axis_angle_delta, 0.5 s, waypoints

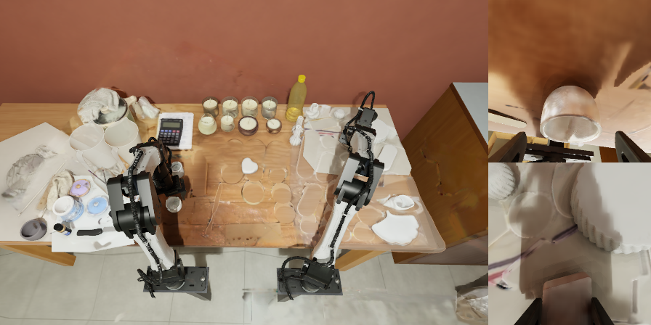R 552 -456 43, 51 -26 -82, -45 -89 0, 42. L 260 265 53, -27 -9 -96, 35 -94 -1, 80. Camera -110 -14 948, 51 2 -86, 2 -100 -1

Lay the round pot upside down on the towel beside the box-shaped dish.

right position: -0.6 0.3 -2.5; rotation: 0.76 0.60 0.22 1.8; gripper: 2.9
left position: 0.0 -0.1 -2.0; rotation: 0.10 -0.97 -0.21 1.3; gripper: 8.1
